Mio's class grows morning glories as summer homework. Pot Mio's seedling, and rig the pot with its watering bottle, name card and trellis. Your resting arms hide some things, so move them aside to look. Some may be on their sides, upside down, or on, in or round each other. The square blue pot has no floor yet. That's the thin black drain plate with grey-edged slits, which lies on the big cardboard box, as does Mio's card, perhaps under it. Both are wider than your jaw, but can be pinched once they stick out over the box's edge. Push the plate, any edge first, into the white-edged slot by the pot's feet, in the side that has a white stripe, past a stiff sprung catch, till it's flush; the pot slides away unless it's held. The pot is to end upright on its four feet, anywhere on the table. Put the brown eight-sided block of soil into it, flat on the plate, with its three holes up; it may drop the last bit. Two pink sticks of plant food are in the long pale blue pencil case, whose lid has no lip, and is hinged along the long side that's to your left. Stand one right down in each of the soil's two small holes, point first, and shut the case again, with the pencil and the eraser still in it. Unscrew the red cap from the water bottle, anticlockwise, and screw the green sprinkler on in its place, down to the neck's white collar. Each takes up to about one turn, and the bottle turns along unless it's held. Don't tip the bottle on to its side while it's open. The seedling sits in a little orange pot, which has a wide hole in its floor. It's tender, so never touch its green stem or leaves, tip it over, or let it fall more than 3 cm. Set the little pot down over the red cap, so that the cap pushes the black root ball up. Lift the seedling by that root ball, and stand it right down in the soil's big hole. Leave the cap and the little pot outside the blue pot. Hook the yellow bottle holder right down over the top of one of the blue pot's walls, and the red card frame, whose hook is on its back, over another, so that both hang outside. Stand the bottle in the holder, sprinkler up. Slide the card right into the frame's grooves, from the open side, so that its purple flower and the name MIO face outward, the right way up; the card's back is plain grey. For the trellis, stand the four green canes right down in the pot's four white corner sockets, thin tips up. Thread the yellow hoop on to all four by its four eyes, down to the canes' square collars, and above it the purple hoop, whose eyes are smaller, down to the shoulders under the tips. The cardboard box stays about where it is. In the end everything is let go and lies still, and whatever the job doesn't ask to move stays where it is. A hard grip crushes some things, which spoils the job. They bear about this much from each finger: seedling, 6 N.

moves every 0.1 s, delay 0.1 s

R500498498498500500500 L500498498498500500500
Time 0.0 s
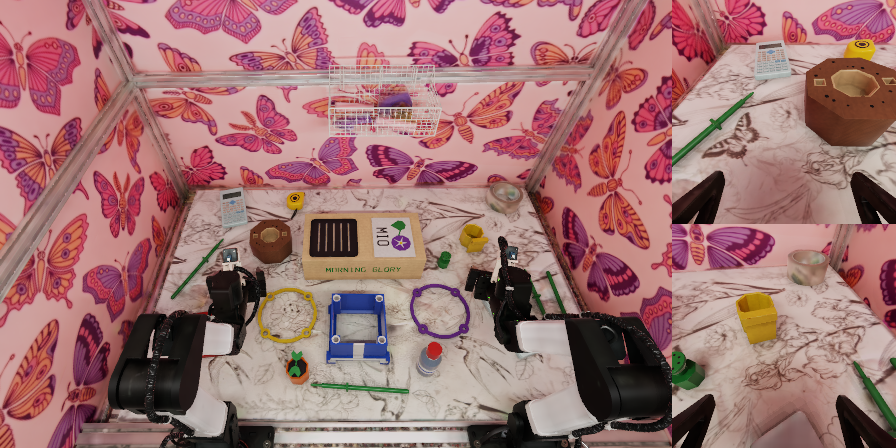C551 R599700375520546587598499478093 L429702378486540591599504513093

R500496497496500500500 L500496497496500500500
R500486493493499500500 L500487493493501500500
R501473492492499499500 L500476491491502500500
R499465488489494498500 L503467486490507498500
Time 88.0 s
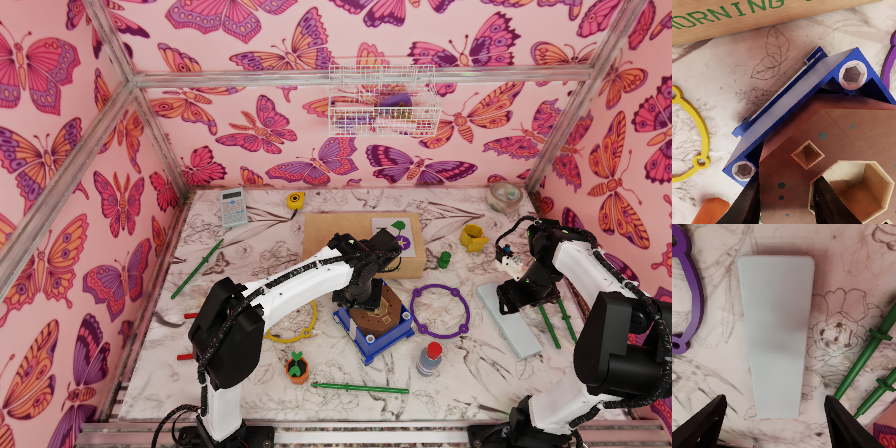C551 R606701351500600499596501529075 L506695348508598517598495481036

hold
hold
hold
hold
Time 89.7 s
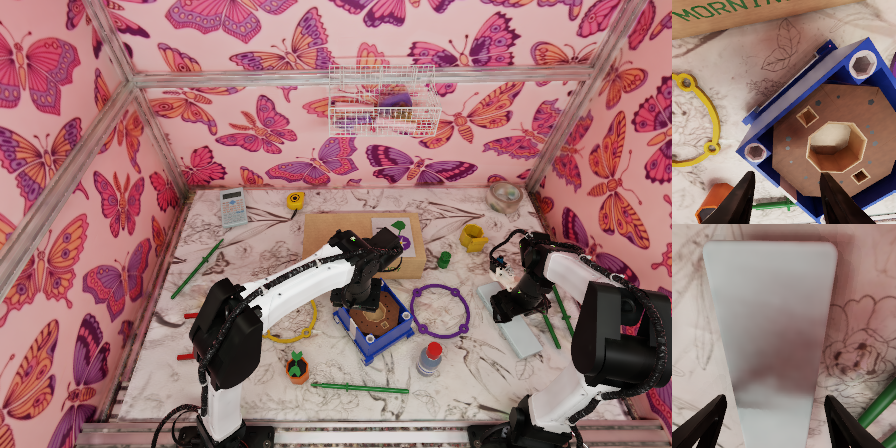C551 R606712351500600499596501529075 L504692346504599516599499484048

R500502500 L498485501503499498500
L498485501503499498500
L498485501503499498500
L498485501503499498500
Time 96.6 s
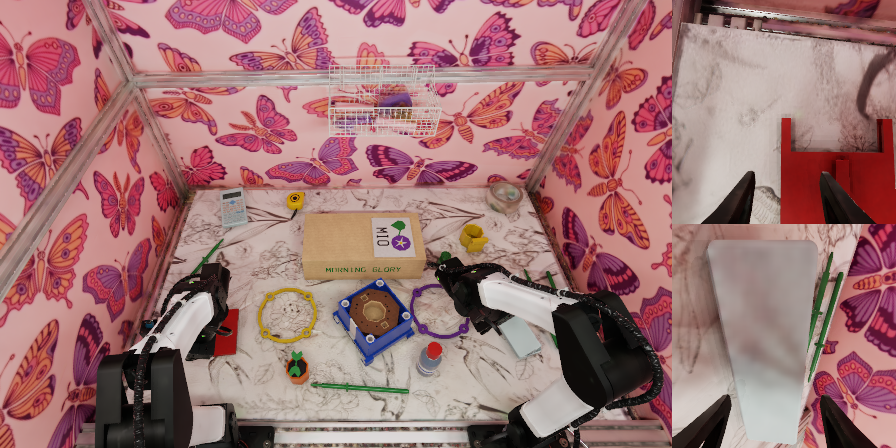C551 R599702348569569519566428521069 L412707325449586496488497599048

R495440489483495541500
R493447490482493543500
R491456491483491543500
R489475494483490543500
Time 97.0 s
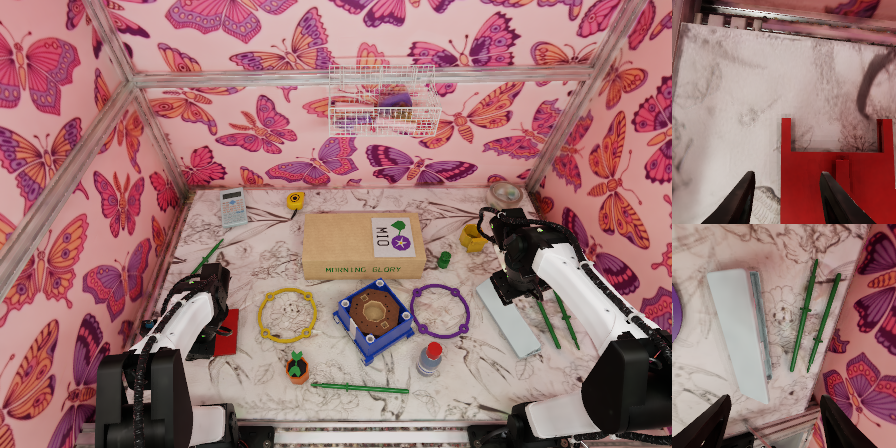C551 R604679351536593512591463519069 L412707325449586496488497599048

R488489498484489544500
R489504501486490544500
R490509504490491544500
R490517507495492544500
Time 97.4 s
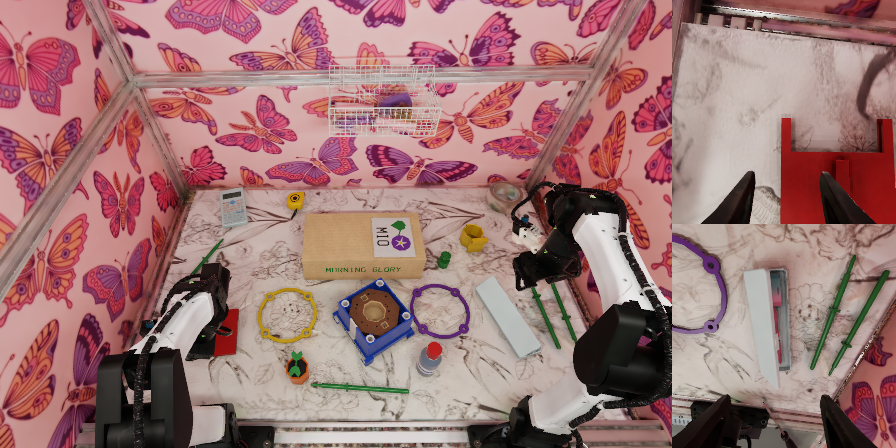C551 R607678353498600498597503522069 L412707325449586496488497599048

R491520510498494544500
R492524513505497544500
R494524517510500544500
R495521515513503539500
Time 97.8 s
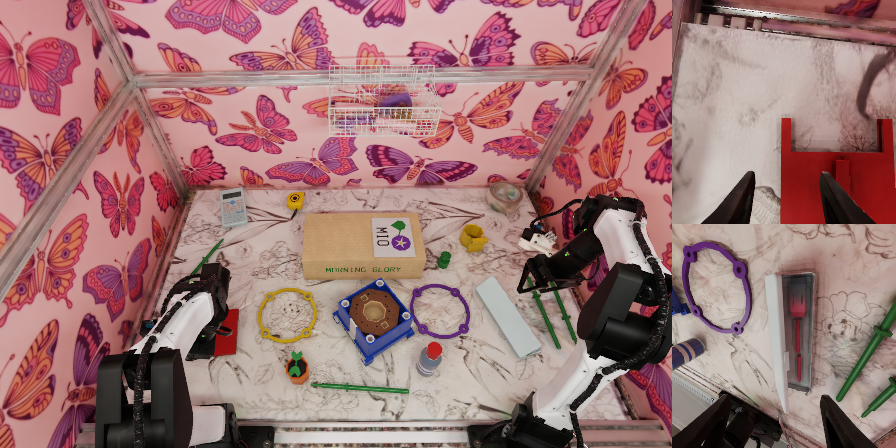C551 R610689355459591492589542520069 L412707325449586496488497599048

R495521512514505535500
R493514507512503525500
R494508505510502518500
R494500504507500511500
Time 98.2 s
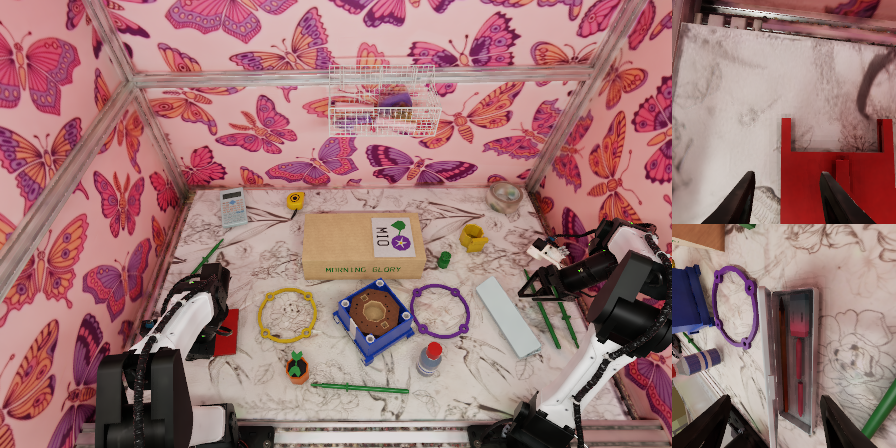C551 R612698356435576501575563518069 L412707325449586496488497599048

R494497502505499508500
R493496500503499507500
R493495500503500506500
R493495500502501506500
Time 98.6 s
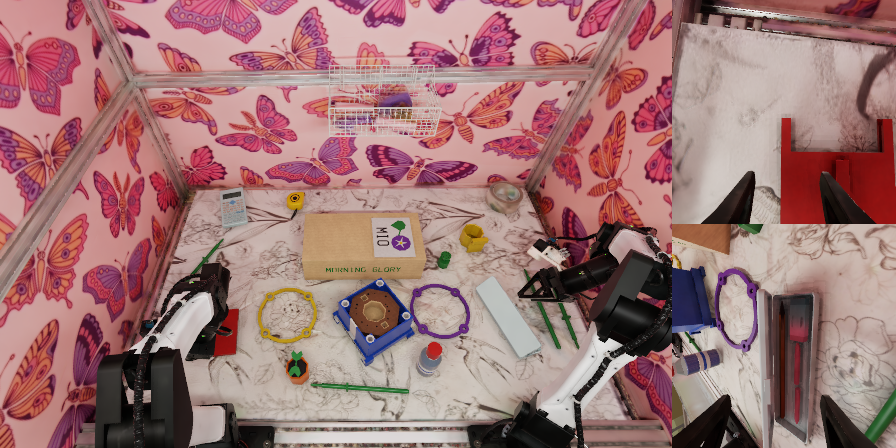C551 R613699356434575502573565521069 L412707325449586496488497599048

R493495500502501506500
R493495500502501506500
R493495500502501506500
R494495500502501506500
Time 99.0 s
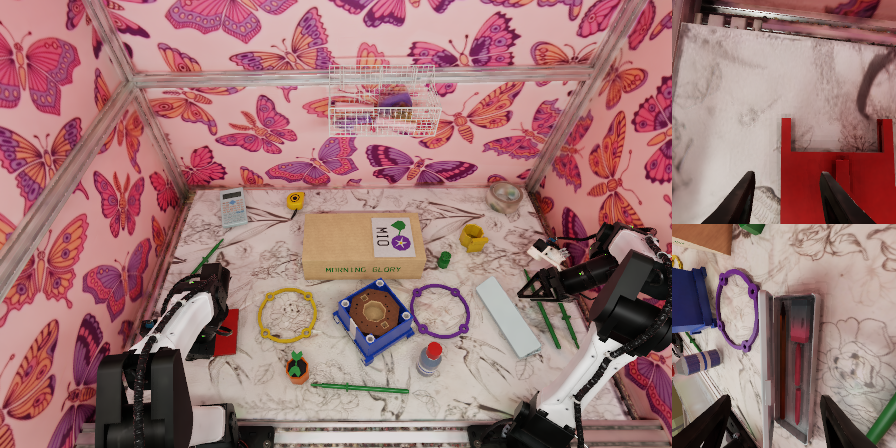C551 R612699357433574503573565522069 L412707325449586496488497599048

R495496500501501504500
R497497499500500503500
R497498498
R498499498
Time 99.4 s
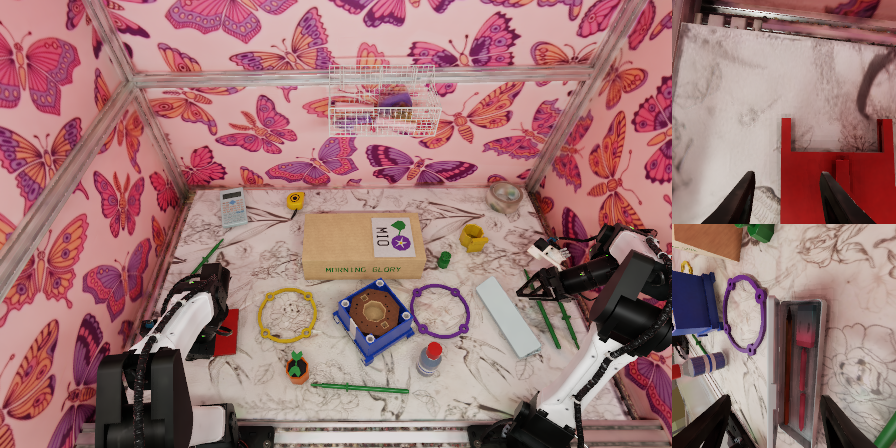C551 R611698357430571505570567523069 L412707325449586496488497599048

hold
hold
hold
hold
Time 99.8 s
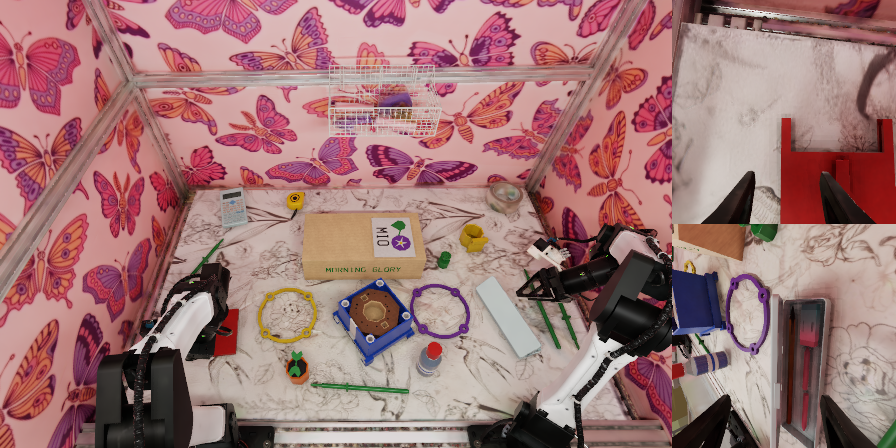C551 R611698357429571505570568523069 L412707325449586496488497599048

R501501500499500500465
R501501500499500500465
R501501500500500500481
hold
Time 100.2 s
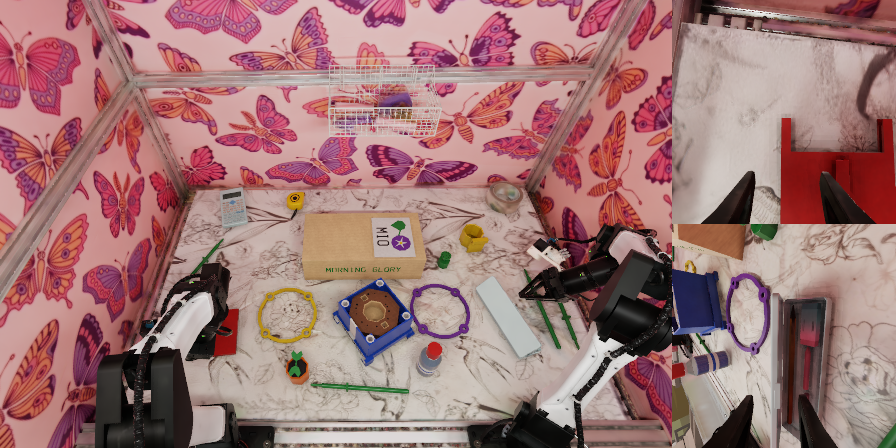C551 R611698356429570504569569522035 L412707325449586496488497599048

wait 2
R498504504503500496500
R495509506505500492500
R487516508506500490500
R483517511508501488500
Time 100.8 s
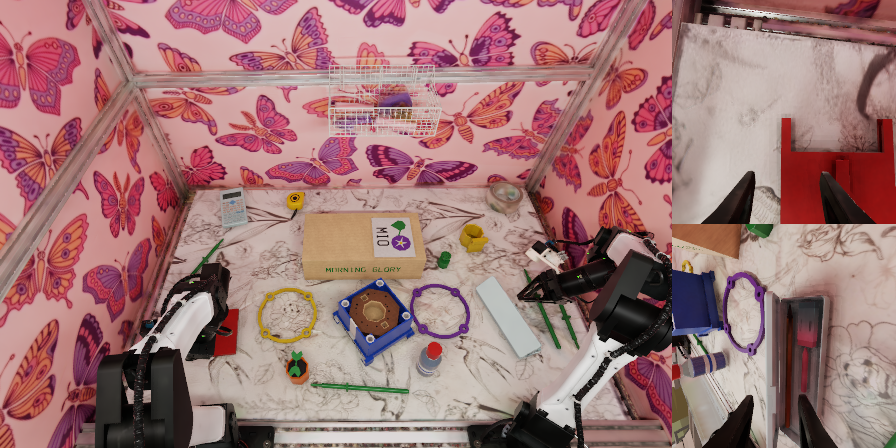C551 R610701356430571505570568522035 L412707325449586496488497599048

R483515511507501490500
R486513508504502493500
R494507506502502496500
R497502503501501497500
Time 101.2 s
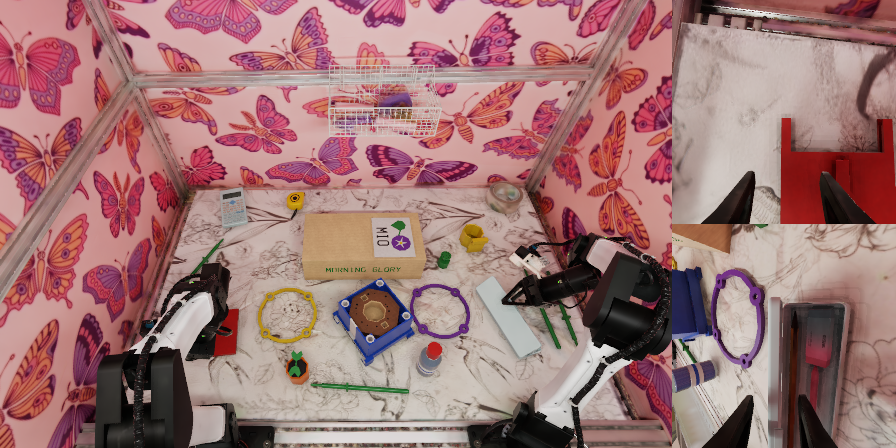C551 R603706356433574505573564523035 L412707325449586496488497599048

R500498503501501497500
R500498503502501497500
R500498503502500497500
R500497503502500497500
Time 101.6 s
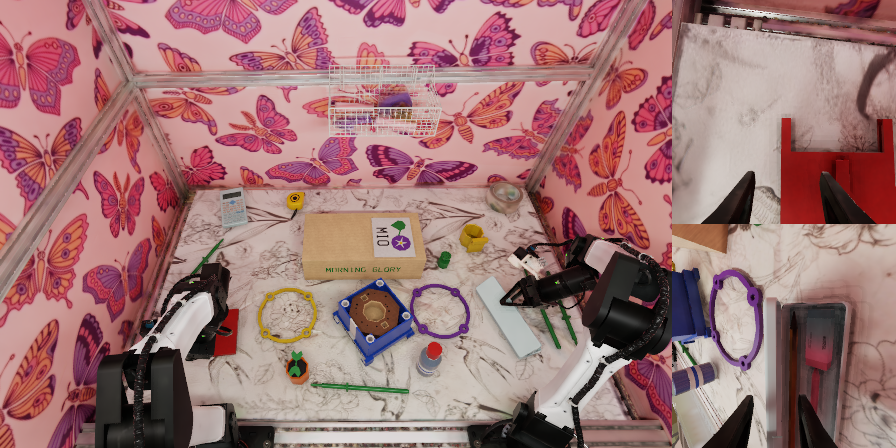C551 R602706356433574505573564522035 L412707325449586496488497599048

R500497502502500497500
R500497503502500497500
R500498502502500497500
R500499502
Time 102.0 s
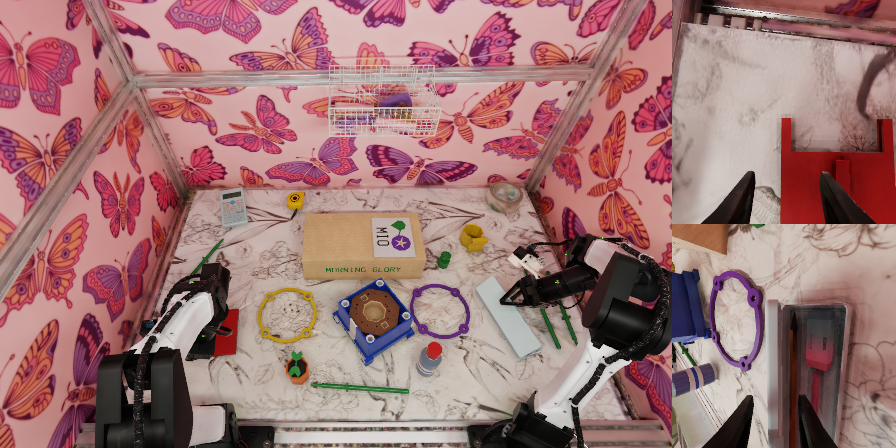C551 R602706357434575506574564522035 L412707325449586496488497599048

hold
hold
hold
hold
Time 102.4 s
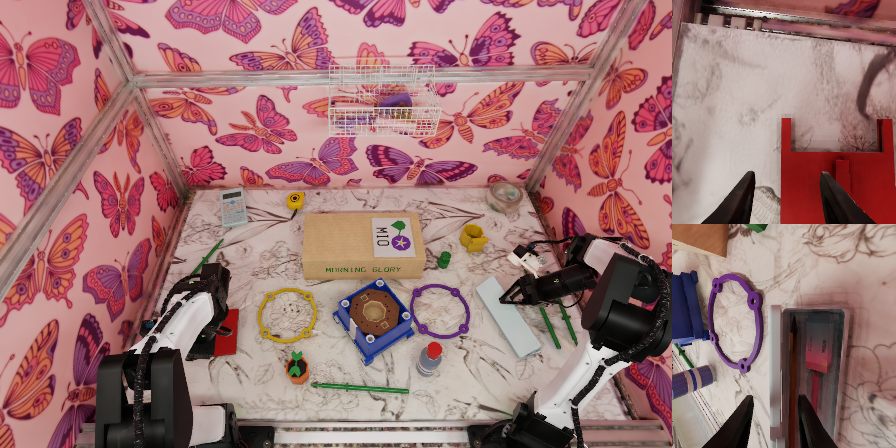C551 R602706357435576507575562522035 L412707325449586496488497599048

hold
hold
R500500499500500500472
R500500499500500500472
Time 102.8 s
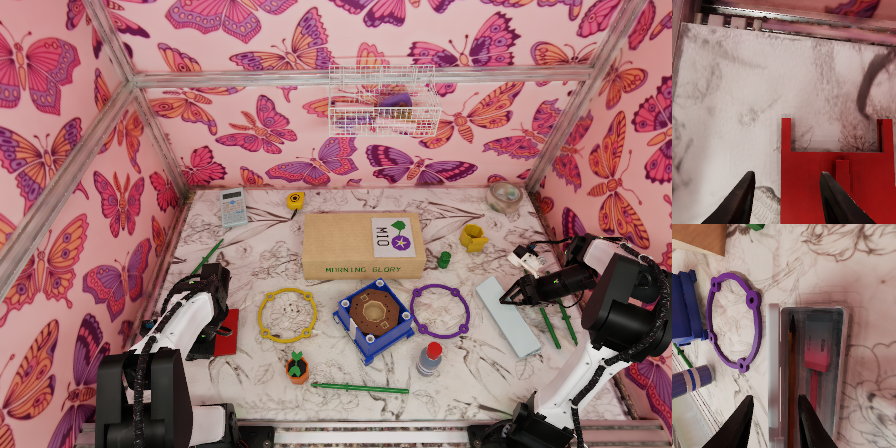C551 R602706357435576506575562522027 L412707325449586496488497599048

R500499500500500500487
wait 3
R501500501502499496500
R502501502503499492500
R502501504507500484500
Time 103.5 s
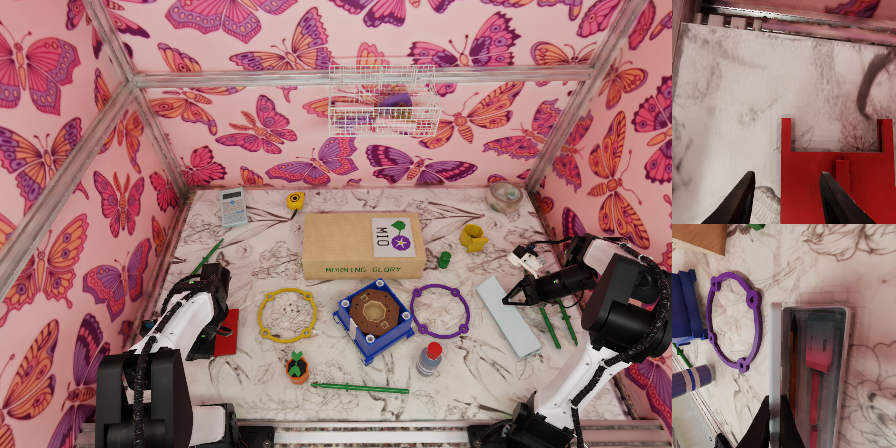C551 R602706357436576507575562523007 L412707325449586496488497599048

R503501505509500477500
R503500505510501473500
R503500506510503471500
R504500507510504471500
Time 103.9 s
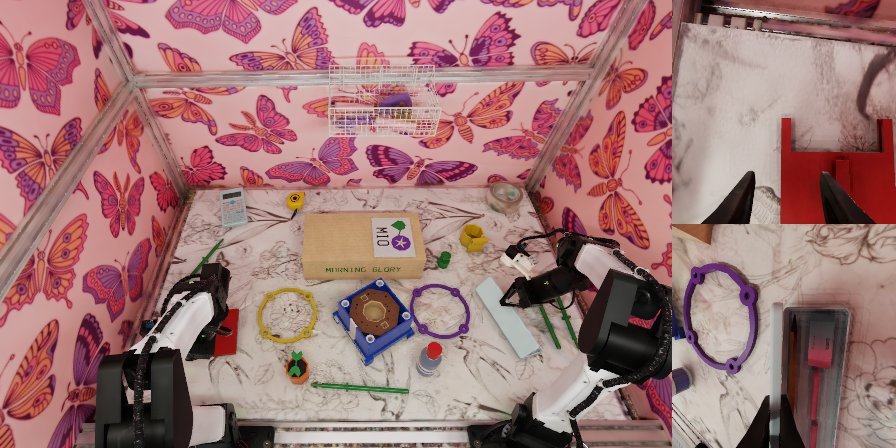C551 R600704356450586510585545529007 L412707325449586496488497599048

R504499507510505471500
R505499508510506471500
R505499508510507471500
R505499508511507471500
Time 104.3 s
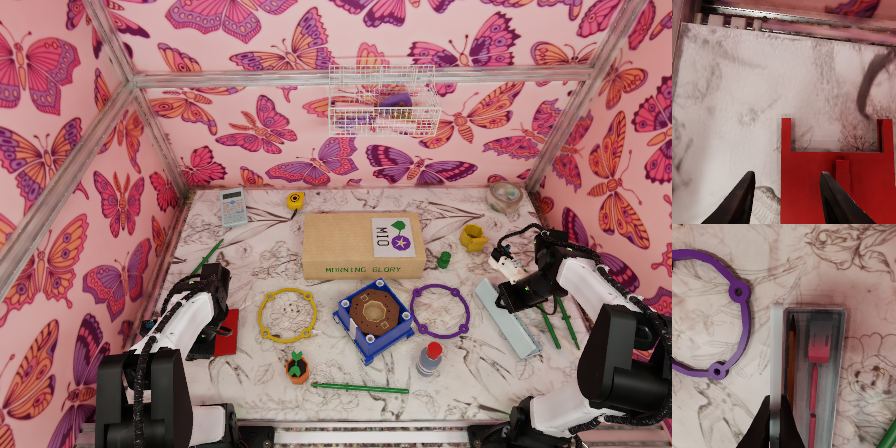C551 R597703355476595518593517533007 L412707325449586496488497599048

R505499507511508471500
R505499506512508472500
R505499506512508473500
R504500505509507479500
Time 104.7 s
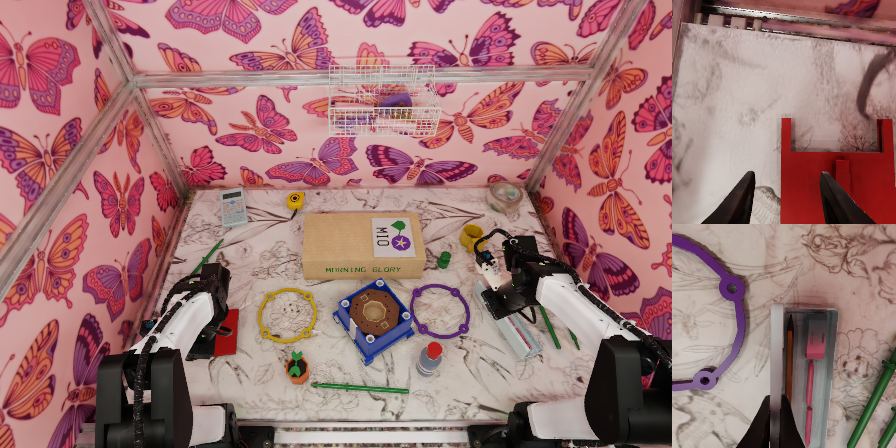C551 R593702353505596526593486533007 L412707325449586496488497599048

R502501505507506486500
R502501505504505493500
R502502504503504498500
R502501504502503499500
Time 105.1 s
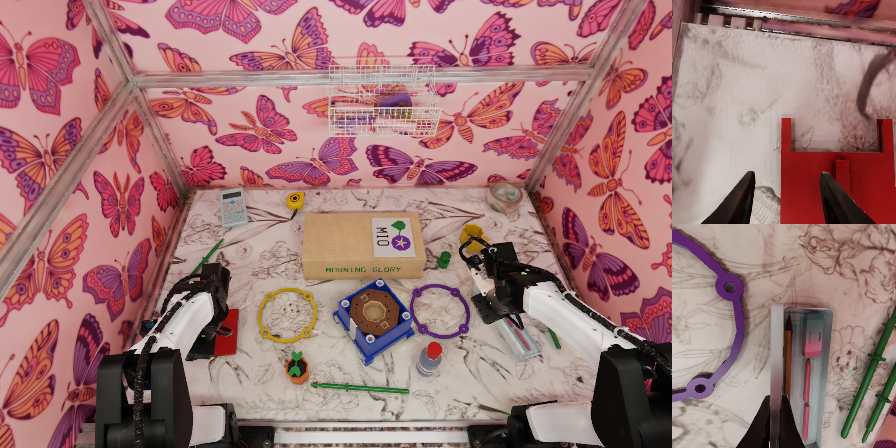C551 R591703353517594530591473531007 L412707325449586496488497599048

R503501504502502499500
R503501504502502499500
R503501504502502499500
R503501504502502499500
R503501504502502499500
R503501504
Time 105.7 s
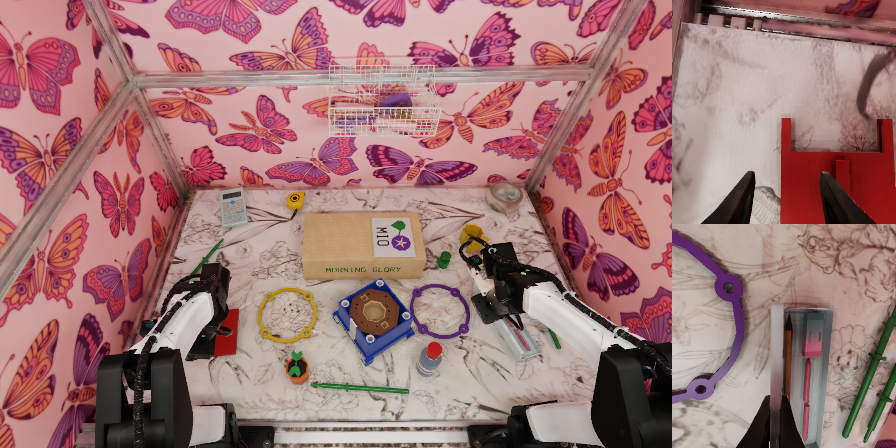C551 R591703353517594530592473530007 L412707325449586496488497599048

R502501504
R502500503
R501500503
R501500503
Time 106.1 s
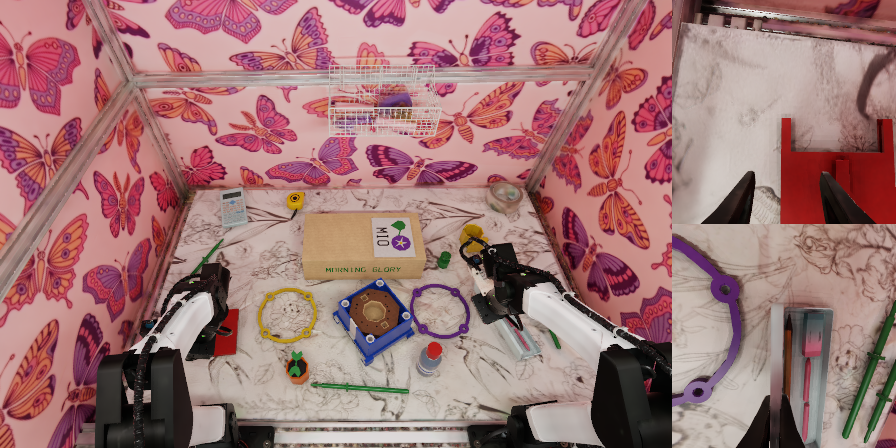C551 R592703353518593531592473529007 L412707325449586496488497599048

R500500503
R500500502
hold
hold
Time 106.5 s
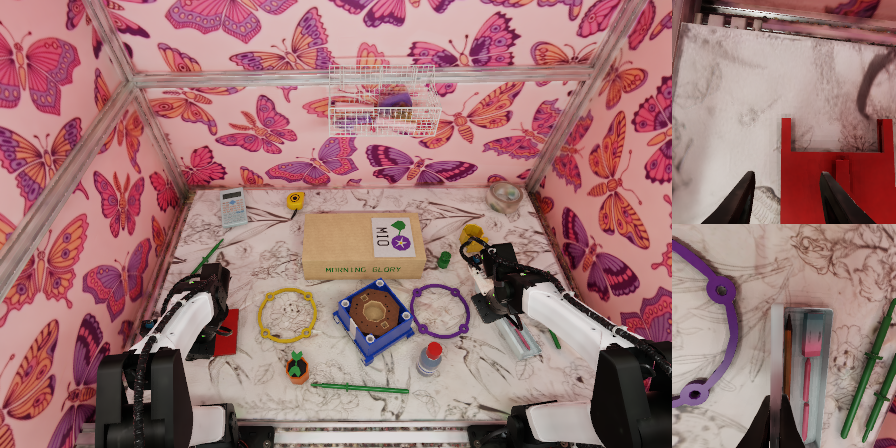C551 R592703353519593531592472528007 L412707325449586496488497599048

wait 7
R499500501500500501517
R499500501500500501517
R499499500500500501511
R498496501
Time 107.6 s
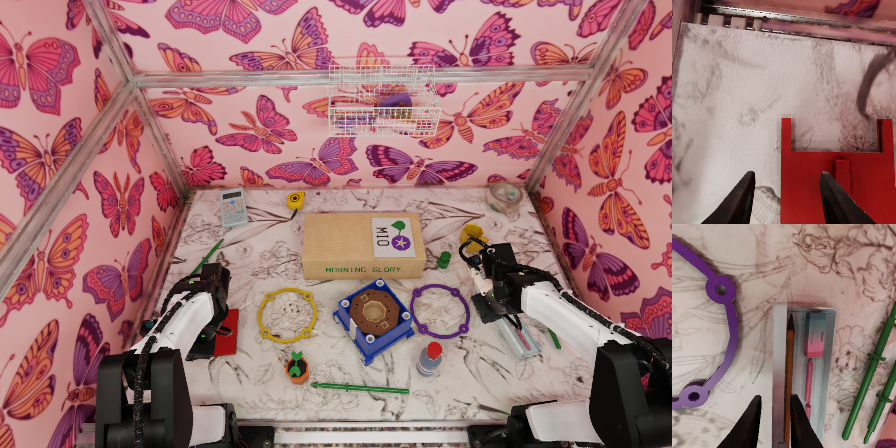C551 R592704353519593530592472529023 L412707325449586496488497599048

R499496501
R499496501
R499491496500500500500
R499487491499500499500
R498479484496500500500
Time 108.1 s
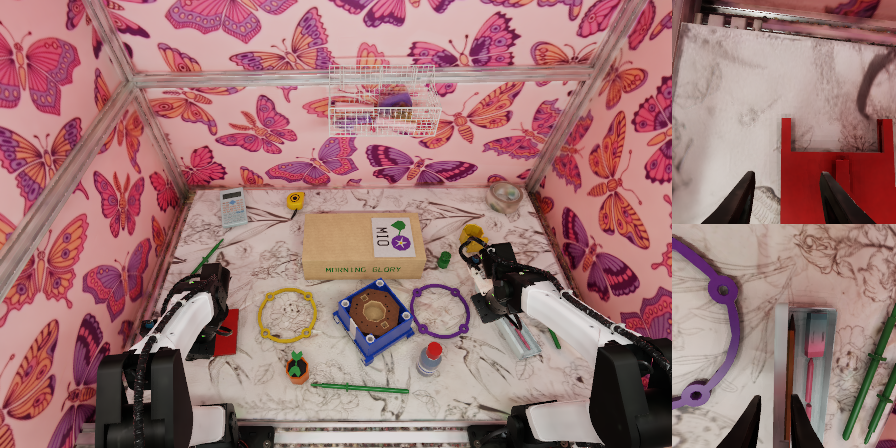C551 R592703353519594530592473529023 L412707325449586496488497599048

R497475479494500500500
R504476475484501504500
R511480470475501507500
R522482466464502510500
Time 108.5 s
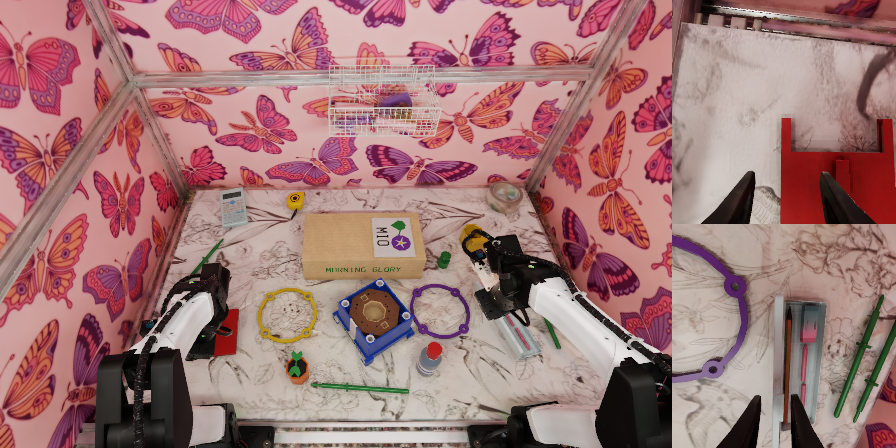C551 R591695351517594529592474529023 L412707325449586496488497599048

R529485460455502512500
R530503468458500511500
R529519476463499510500
R522537482471497508500
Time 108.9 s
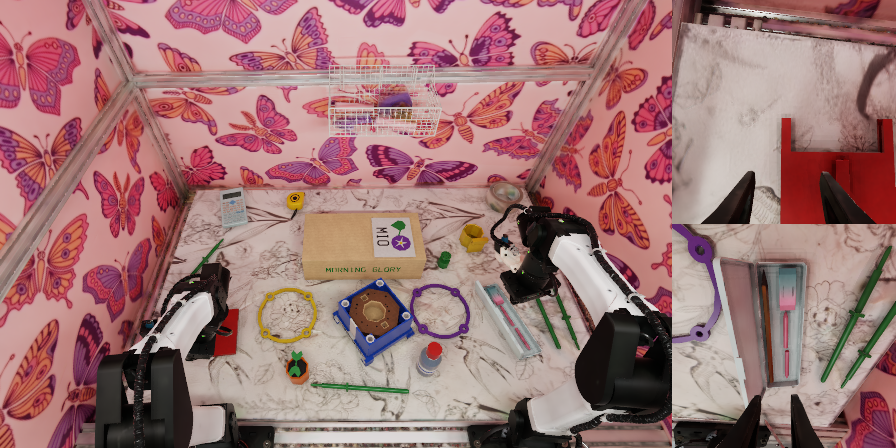C551 R603690349508600496596493526023 L412707325449586496488497599048

R518545490479497507500
R510536490485496506500
R505527489489497505500
R500516487492497504500
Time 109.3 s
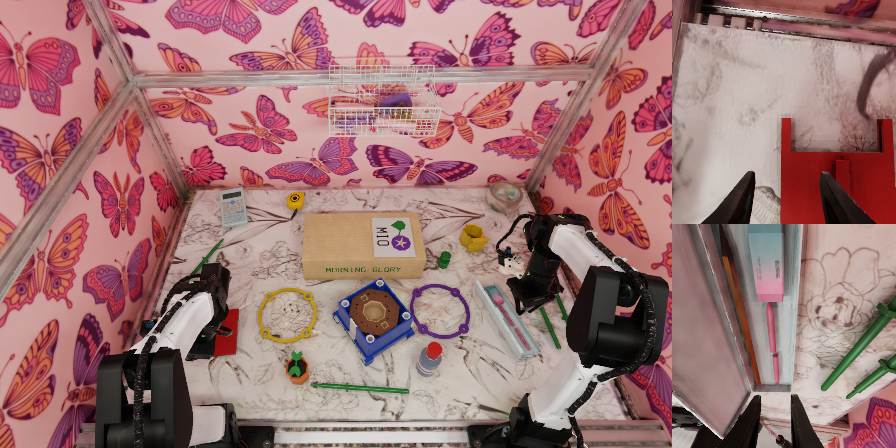C551 R610702349503597476597504526023 L412707325449586496488497599048

R498510486493498503500
R497507485493498503500
R497507485492498503500
R497506484492498503500
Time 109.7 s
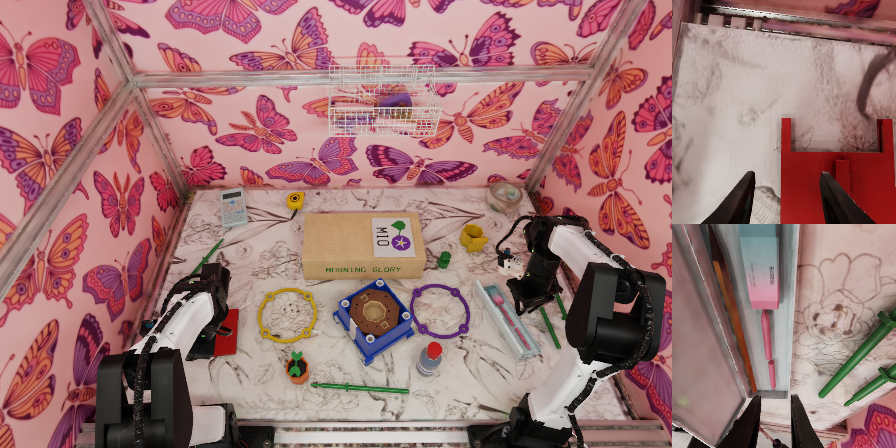C551 R610704349502597476596504527023 L412707325449586496488497599048

R497506484492499503500
R497505485493499503500
R498503488494500502500
R498501492496500501500
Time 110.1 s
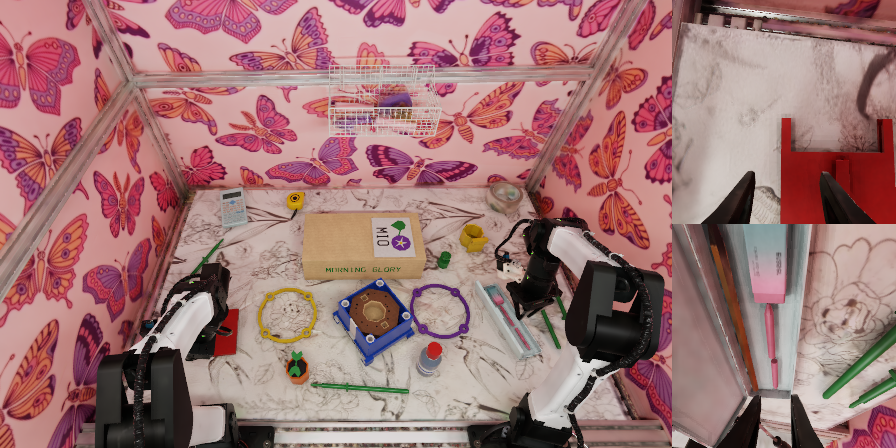C551 R610705347501596473596506527023 L412707325449586496488497599048

R499500495
R499500497
hold
hold
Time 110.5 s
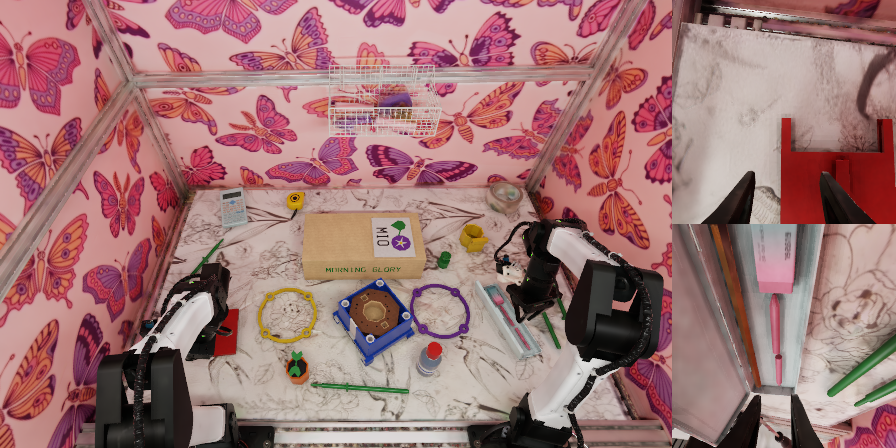C551 R610706345500595470596508527023 L412707325449586496488497599048

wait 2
R501505501501500500500
R501509502502500499500
R502516502503500499500
R504520504504500498500
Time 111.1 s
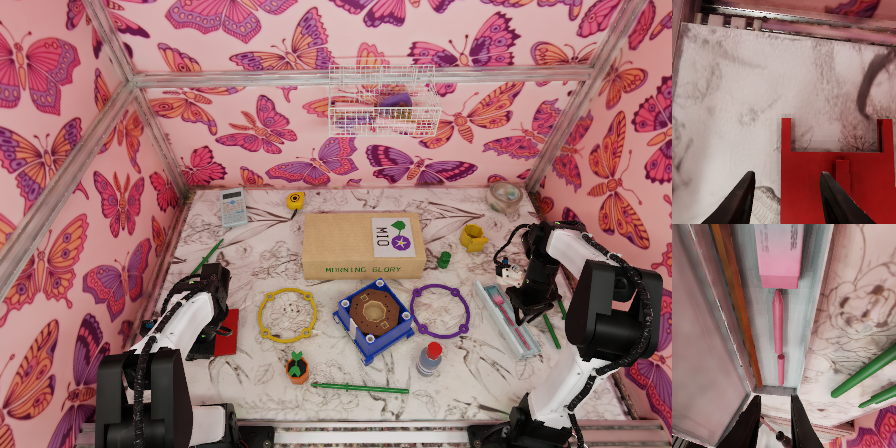C551 R609707344500595468596509527023 L412707325449586496488497599048

R504522504505500498500
R505522504505500498500
R505519504504500499500
R505515504503500499500
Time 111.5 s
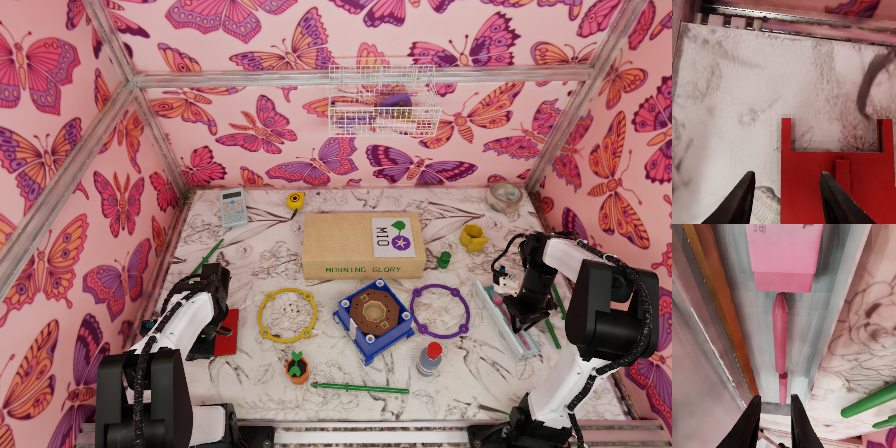C551 R609714341500595468596509527023 L412707325449586496488497599048

R504509505
R503505503502499499500
R503502504
R503502504
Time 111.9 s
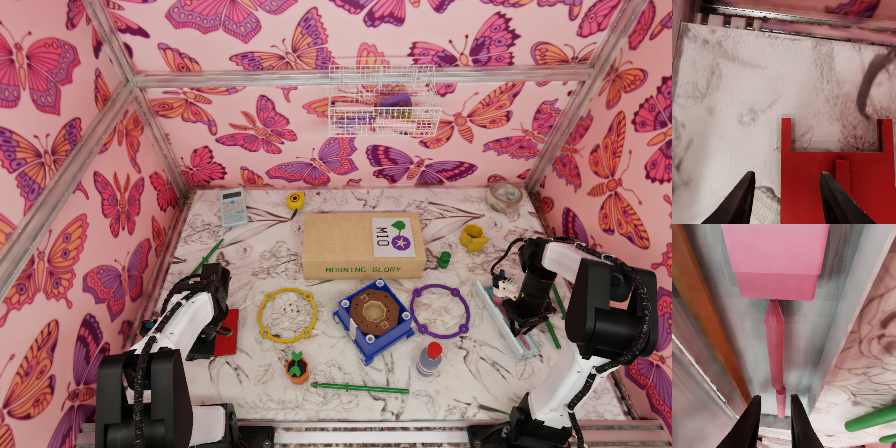C551 R609716341500595469596509527023 L412707325449586496488497599048

R503501504
R503501504
R503501505
R503501505
R502501504
R502501503
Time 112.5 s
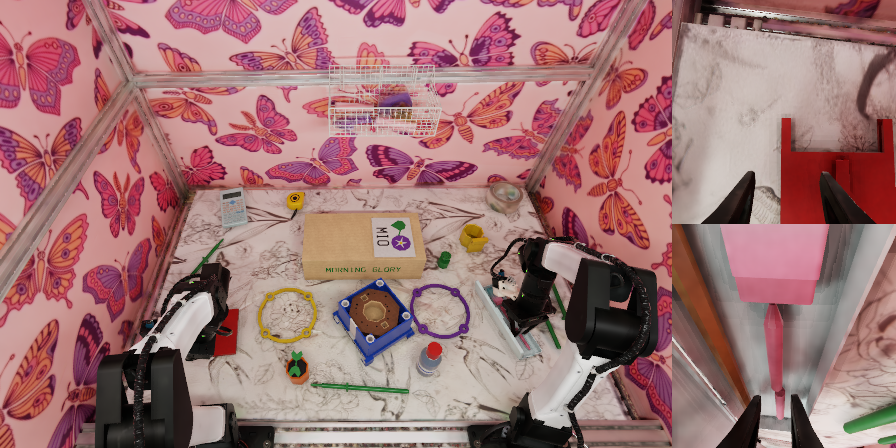C551 R609716341500595469596509527023 L412707325449586496488497599048

R502501502
R502500502
R502500502
R502501502
R501501502
R501501502
R501501502
R501500502
R501500502
R501500502
R501500502501500500476
R501500502501500500476
R498500500499500501492
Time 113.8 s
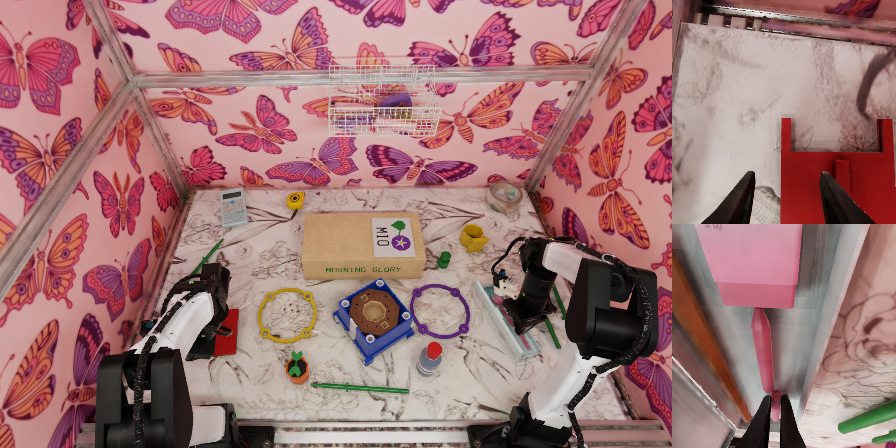C551 R610716342501595470596507528008 L412707325449586496488497599048

R497500499499500501495
R497500499499500501495
R498500499499500501495
R497493497
R496486494497500501495
R496469493499500500495
R495451491501500500495
R496430492508501498495
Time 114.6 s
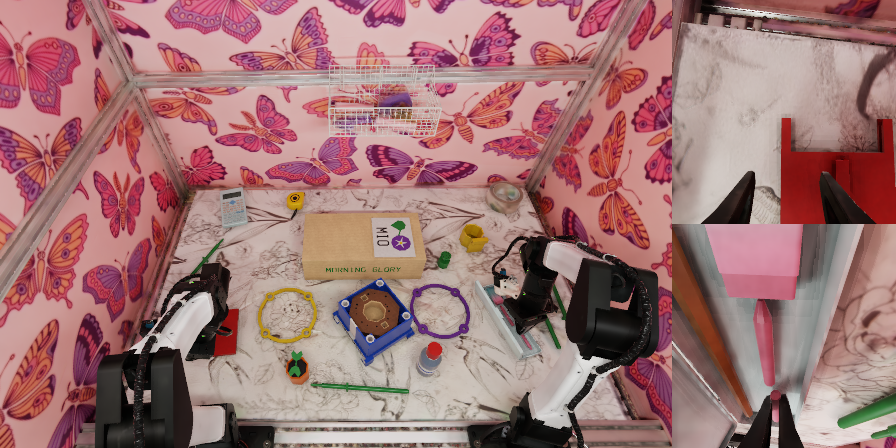C551 R611714342501595470596507528006 L412707325449586496488497599048

R497416491512501496495
R493412491516500495495
R490414491518499494495
R477427498523497493495
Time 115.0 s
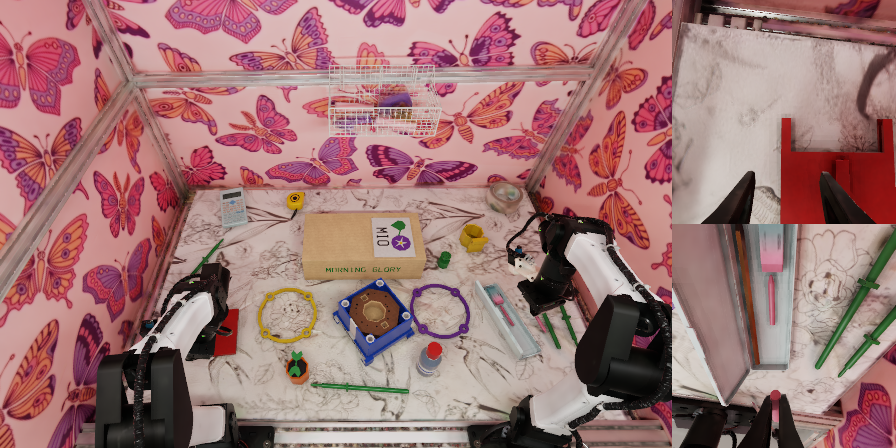C551 R610690344506599489596497529006 L412707325449586496488497599048

R467438506528496492495
R449456514534495493495
R439467522539495495495
R429479525541496501495
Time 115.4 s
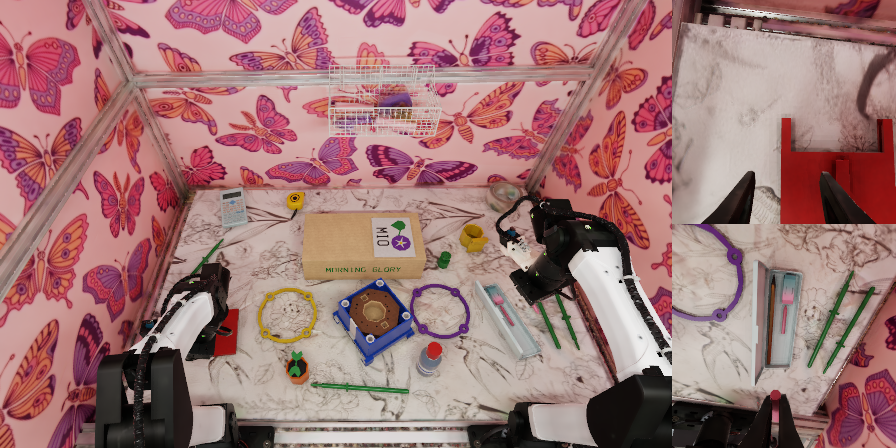C551 R596671345512597519591482537006 L412707325449586496488497599048

R425482528542497506495
R421479530543498514495
R418474532544499521495
R416468531543498528495
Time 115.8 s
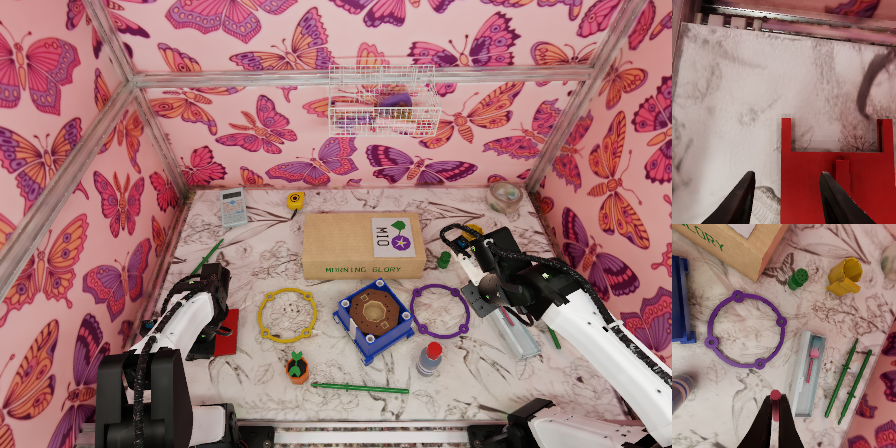C551 R572670347505588547585472544006 L412707325449586496488497599048

R414463530542497534495
R416460526538495538495
R419457522534492540495
R425455520529491540495
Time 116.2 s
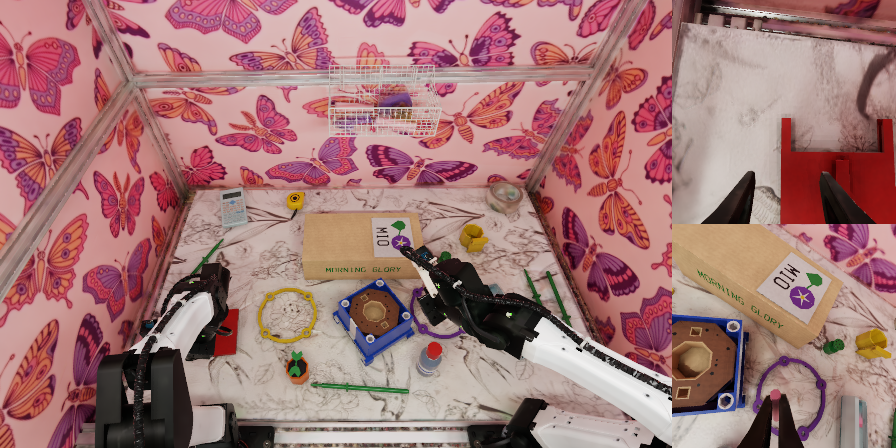C551 R544671351478566572585477548006 L412707325449586496488497599048

R428457517526490539495
R434463513522489538495
R440468510520489537495
R453480508517491533495
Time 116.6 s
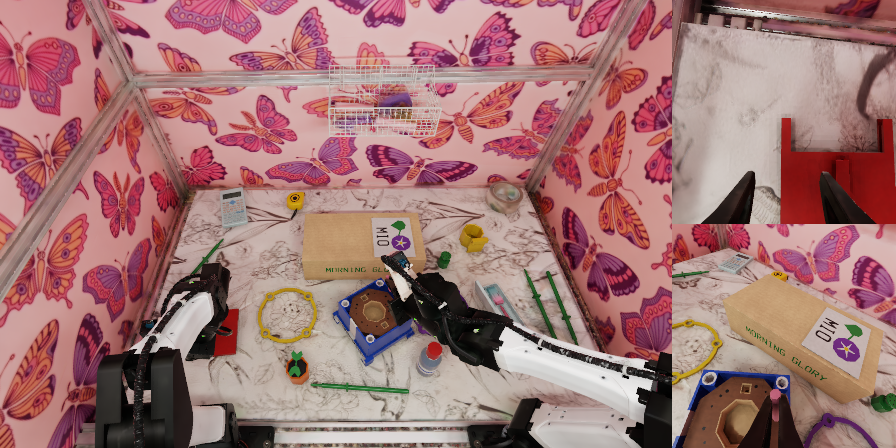C551 R525673355456545577583489554006 L412707325449586496488497599048

R462489506515493529495
R477496503510497520495
R487497502506499514495
R492486501505500511495
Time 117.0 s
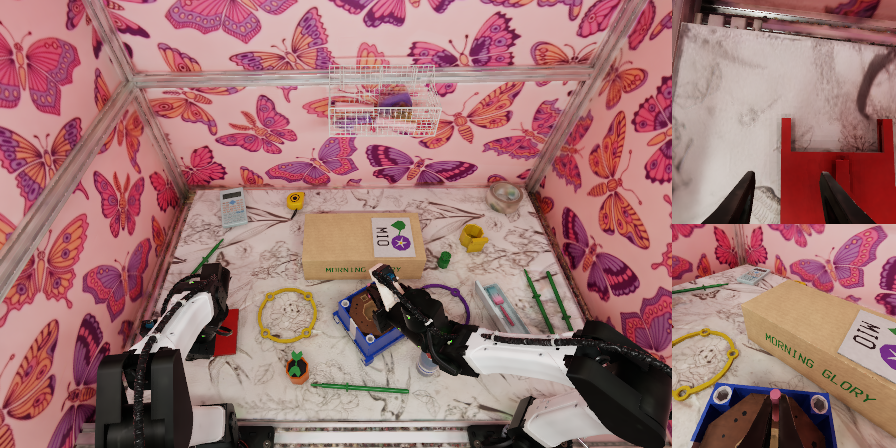C551 R517684356447537576581496559006 L412707325449586496488497599048

R495483501504500509495
R495483501504500508495
R495483501504500508495
R495483501504500508495
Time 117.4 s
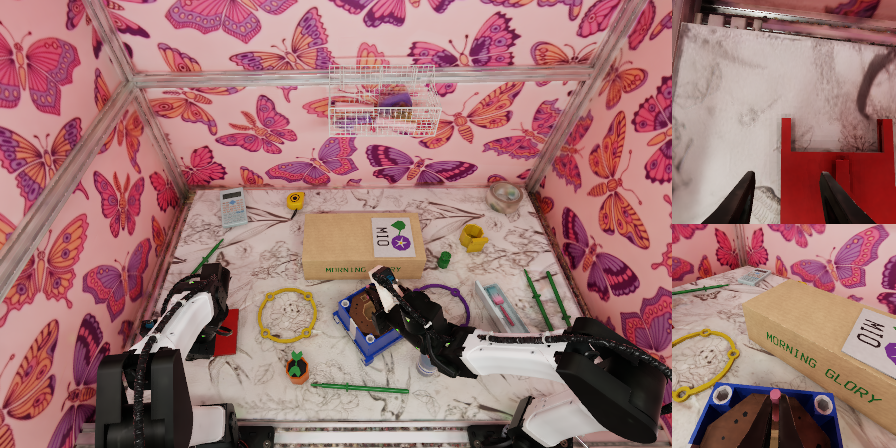C551 R517685356446536576581496559006 L412707325449586496488497599048

R496483500504500508495
R496483500503500508495
R496483501503500508495
R496483501503500507495
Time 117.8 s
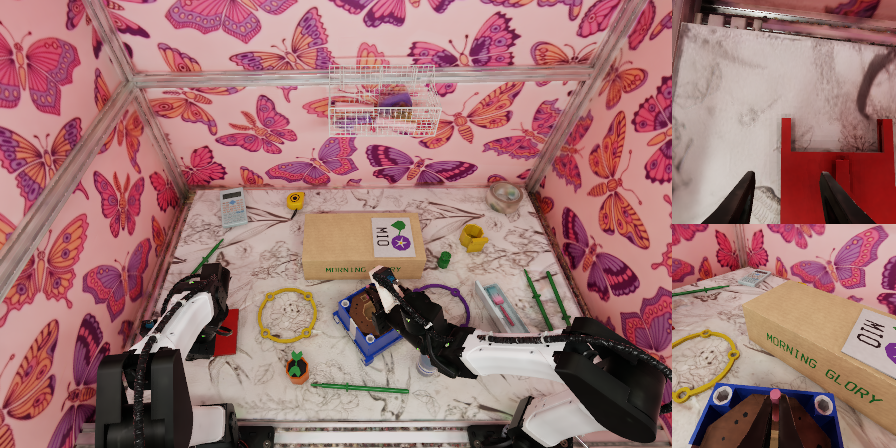C551 R516685356446535577581497559006 L412707325449586496488497599048

R496484501503500506495
R497488500503500504495
R498491500502500503495
R500493500
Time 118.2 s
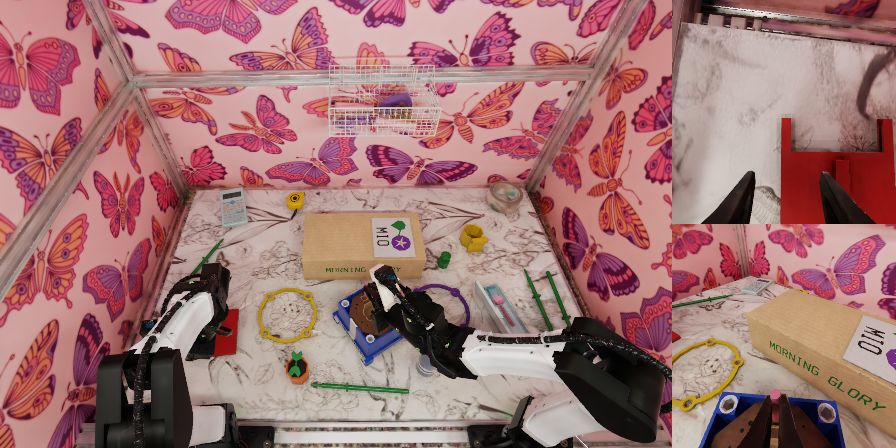C551 R516682356444531577581499559006 L412707325449586496488497599048

R501495501
R501497501
hold
hold
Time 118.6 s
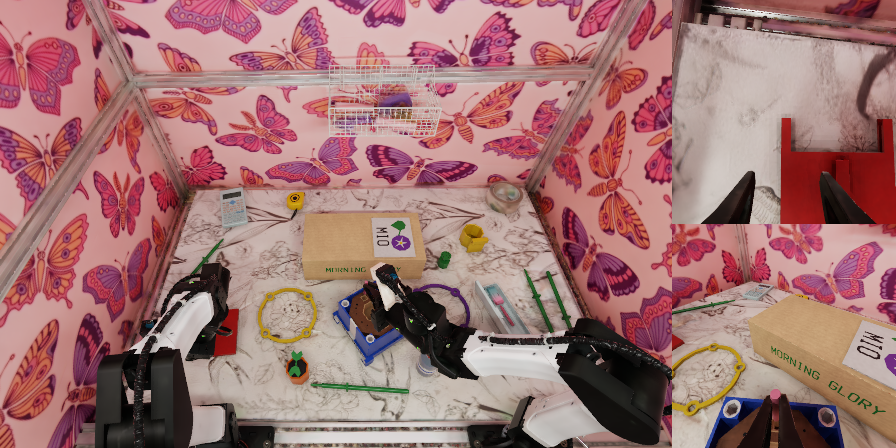C551 R515680356444529577581500559006 L412707325449586496488497599048

hold
R500504501501501501495
R500506501
R500512502501501502495
R501520502
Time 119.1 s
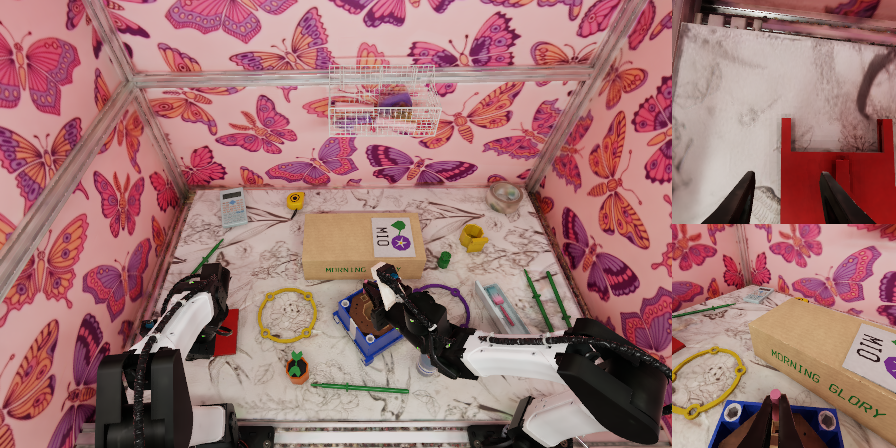C551 R515680356443527578581501559006 L412707325449586496488497599048

R501523502
R500521502501500500495
R500516501500500499495
R501515500499500497495
